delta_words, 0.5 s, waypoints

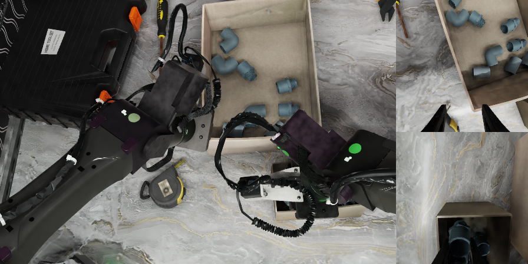R 51 774 179, -29 96 5, -4 -6 100, 23. L -116 731 305, 17 89 42, 95 -4 -30, 48. Camera 868, -14 92 36, 99 15 0

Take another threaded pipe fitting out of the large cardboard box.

R left 3 up 1 away 9 tipaway 1 close 10 L right 81 down 17 away 118 tipnear 7 ccw 48 tipright 1 close 3
